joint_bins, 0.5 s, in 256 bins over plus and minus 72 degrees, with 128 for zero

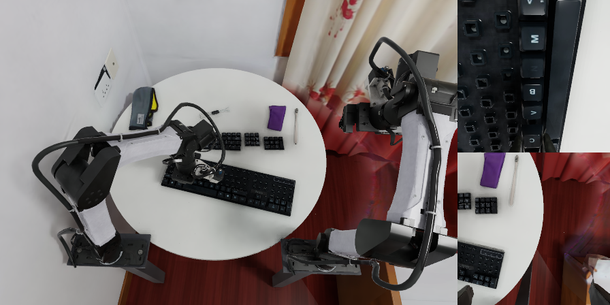R joints -13 78 98 -85 -6 -12, 272 -354 310, 44 2 -90, 1 -100 -2, 92. L joints -42 104 67 -54 0 59, 233 102 43, -1 1 -100, -98 19 1, 15. Camera -149 -24 869, 51 0 -86, 3 -100 2

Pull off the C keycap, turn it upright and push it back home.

128 128 128 128 128 128 255 128 129 126 131 128 128 27
